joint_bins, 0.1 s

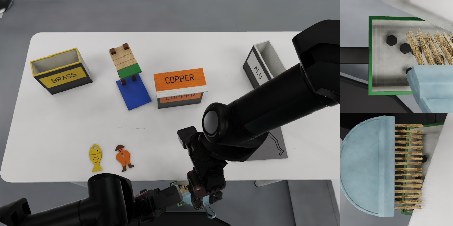R joints -118 -11 147 -121 179 24 -37, 167 -101 91, -36 -12 -92, 35 -94 -1, 21. L joints -17 39 -69 -128 35 73 15, 185 30 -75, 17 -31 -94, -93 -35 -5, 18. Camera 145 8 848, 37 -1 -93, 0 -100 1

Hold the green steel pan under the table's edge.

128 128 128 128 128 128 128 18 128 128 128 128 128 128 128 8
